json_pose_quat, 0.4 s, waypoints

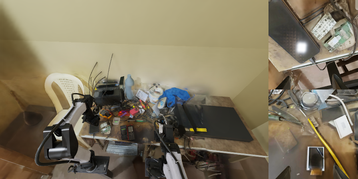R 220 -219 55, 67 8 -73, 10 -99 -2, 59. L 240 266 110, -1 0 -100, -35 -94 0, 58. Camera -109 -62 845, 69 5 -72, 5 -100 -2
{"right": {"position": [0.220, -0.219, 0.055], "rotation": [0.028, -0.930, -0.042, -0.364], "gripper": 0.059}, "left": {"position": [0.240, 0.266, 0.110], "rotation": [0.001, 0.984, -0.180, -0.007], "gripper": 0.058}}

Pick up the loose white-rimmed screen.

{"right": {"position": [0.224, -0.224, 0.043], "rotation": [0.016, -0.923, -0.037, -0.384], "gripper": 0.058}, "left": {"rotation": [0.000, 0.984, -0.180, -0.007]}}
